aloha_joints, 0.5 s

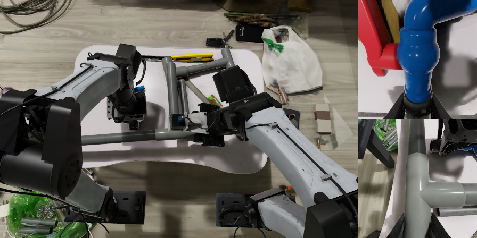R joints 21 80 41 -40 -37 -71, 193 -17 84, -7 63 -78, 100 9 -1, 31. L joints -11 102 56 -54 4 -19, 243 144 19, -18 -3 -98, 15 -99 0, 33. Camera 53 -5 734, 26 2 -96, 3 -100 -2
[-0.184, 1.782, 0.982, -0.938, 0.061, -0.339, 0.34, 0.362, 1.397, 0.718, -0.690, -0.653, -1.235, 0.33]

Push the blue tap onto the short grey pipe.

[-0.195, 1.781, 1.222, -1.036, 0.014, -0.392, 0.00, 0.392, 1.416, 0.715, -0.669, -0.654, -1.233, 0.00]
